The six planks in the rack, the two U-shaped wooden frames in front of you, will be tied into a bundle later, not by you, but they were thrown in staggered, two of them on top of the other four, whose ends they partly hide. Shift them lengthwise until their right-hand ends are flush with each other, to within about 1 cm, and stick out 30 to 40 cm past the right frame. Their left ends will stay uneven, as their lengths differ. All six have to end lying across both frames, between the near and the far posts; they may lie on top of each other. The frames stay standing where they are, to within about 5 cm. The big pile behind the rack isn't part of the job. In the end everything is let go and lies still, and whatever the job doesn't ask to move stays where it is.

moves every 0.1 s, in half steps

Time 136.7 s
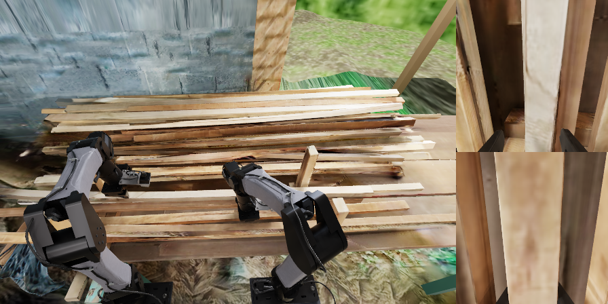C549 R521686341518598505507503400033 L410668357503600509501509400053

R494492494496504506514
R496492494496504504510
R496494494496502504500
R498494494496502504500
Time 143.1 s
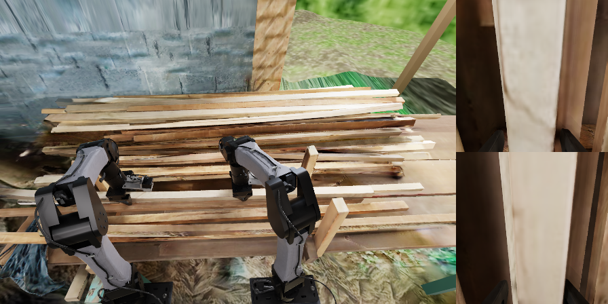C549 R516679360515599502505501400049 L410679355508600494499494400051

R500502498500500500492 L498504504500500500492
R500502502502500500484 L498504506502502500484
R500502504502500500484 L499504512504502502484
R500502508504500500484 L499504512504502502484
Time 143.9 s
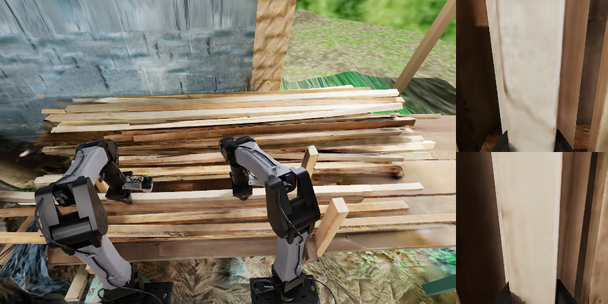C549 R516679359515599500505500400036 L410678354508599492500492400036

R500502508 L499506512
R504490506 L503494512
R510480503 L507482510
R518470499 L514472505
R526460494 L522464499
R543460481 L539462484506500502490
R556460468 L554462467506498502490
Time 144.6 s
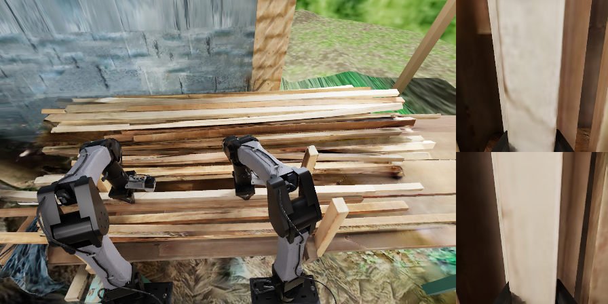C549 R519679358515599499505498400036 L414678354508599492499492400036

R567462456506498500490 L563462450506498502490
R569464452508496502490 L567464442508496502490
R567468456508496502490 L563466444508496503490
R566470460510494501490 L561468446508496503490
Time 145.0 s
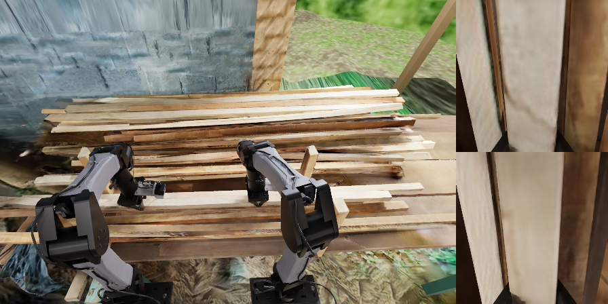C549 R530677351515599497505496400035 L424677346509599490499490400035

R562474464510494499490 L557470450510494503490
R556474468512494499490 L551470455510494503490
R541474481514494499490 L536470466510494503490
R535478488514494499490 L530474474512494503490
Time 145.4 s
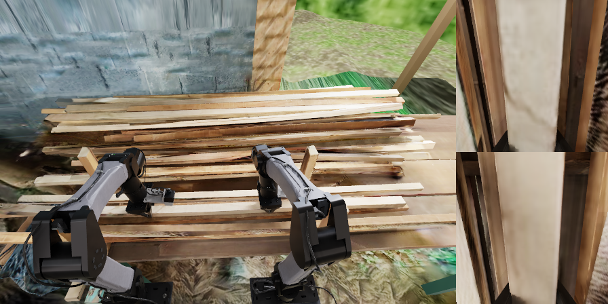C549 R538677344515599496505495400035 L433676339508599490500490401035

R530480494514494499490 L527478478512494503490
R530482494514494499490 L525480480512494503490
R524480499516496499490 L519478487514496503490
R518478503518496499490 L512478495514496503490
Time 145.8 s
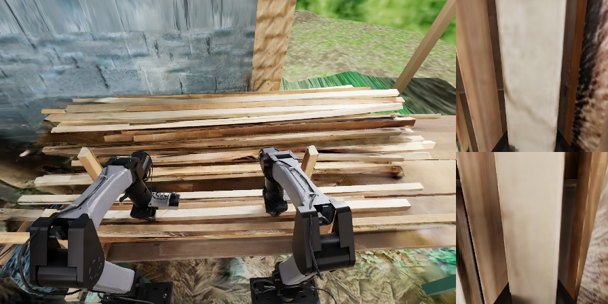C549 R542678341514599495506494400035 L437677335508599489501488401035

R514482507518496499490 L510482499514496501490
R515486511518496499490 L510486501514496501490
R515488513518496499490 L510488501514496501490
R517488513518496499490 L512488501516496501490
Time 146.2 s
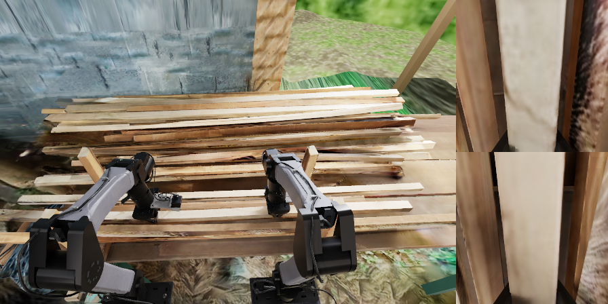C549 R544679341514599495506494400035 L438677335508599489501489401035

R515488511516496497490 L510490501514496501490
R511486511516496497490 L506490502514498501490
R509486509514498497490 L502490504512498501490
R509486509514498497490 L502490504512498501490
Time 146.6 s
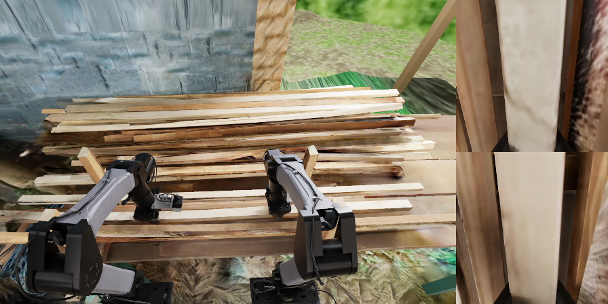C549 R544679341514599497507496400035 L439677334508599490501490401035

R507486510514498497490 L502490504512498501490
R507486510514498497490 L502490504512498501490
R507486510514498497490 L502490504512498501490
R507486510514498497490 L502490504512498501490
R509486509512498497490 L502490504510498501490
R507486510512498497490 L502490504510498501490
R505486510510498497490 L500490506508498502490
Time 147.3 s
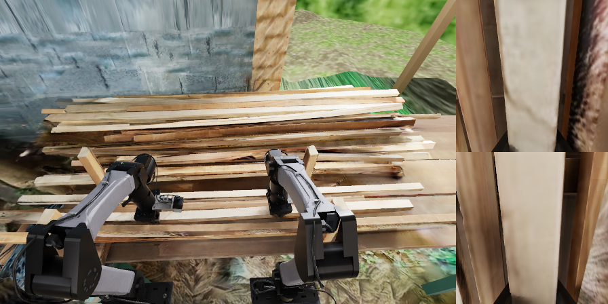C549 R545679341514599499507498400035 L439677334508599492502492400035

R503488510510498497490 L498490506508498502490
R503488510508498498490 L498488506506498502490
R503488510508498498490 L496488506506498502490
R502494506508498498514 L496496504506498502490
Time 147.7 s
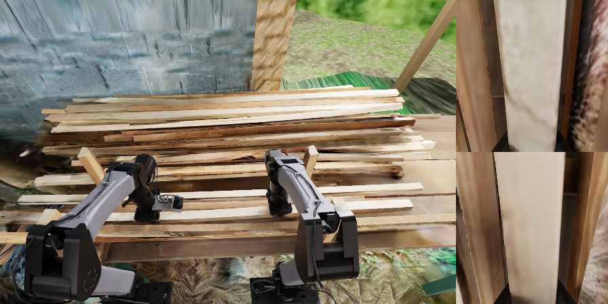C549 R545679341514599499507498400036 L439677334508599492502492400035

R502500504508498498511 L498502504506498502490
R502500504508498498508 L498502504506498502490
R502496506508498498500 L496500504
R503464512524498499500 L496498504
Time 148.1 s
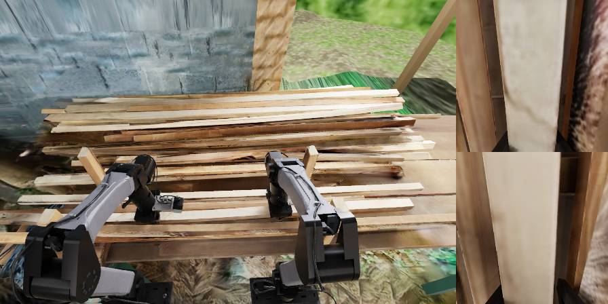C549 R545680340514599500507499400046 L439678334508599493502493400035

R503434516540500500500 L496498504
R508412530546502501500 L498498504
R513408541544504501500 L498498504
R513414551536506500500 L496498504
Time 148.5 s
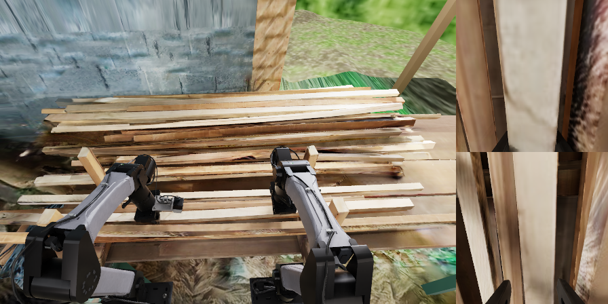C549 R546669343513597519505518402046 L439678334508599493502493400035

R517412555534504498500 L496498504
R523408555536504498500 L496498504
R531402554536506498500 L496498504
R525420543530502496500 L498498504
